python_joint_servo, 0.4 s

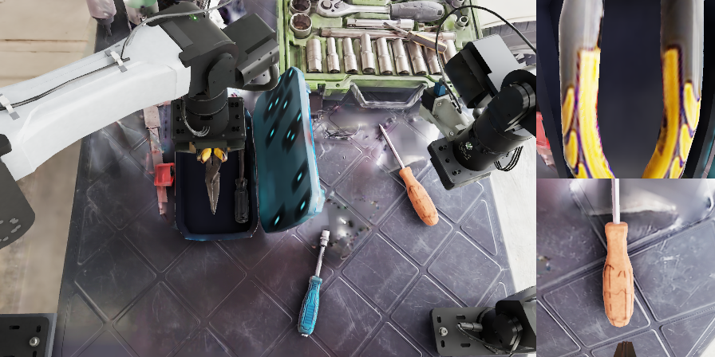R joints 19 85 60 -66 0 0, 226 -311 102, -1 0 -100, 32 -95 0, 0. L joints -50 131 118 -78 0 -53, 282 49 89, -1 1 -100, 5 -100 -1, 51. Camera -2 0 704, 35 -6 -94, -2 -100 5
right.servo_j([0.339, 1.476, 1.047, -1.156, 0.001, 0.008])
right.gripper.move(0.000)
left.servo_j([-0.878, 2.289, 2.063, -1.361, 0.004, -0.929])
left.gripper.move(0.051)

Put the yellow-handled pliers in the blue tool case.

left.servo_j([-0.876, 2.287, 2.068, -1.363, 0.005, -0.930])
left.gripper.move(0.010)
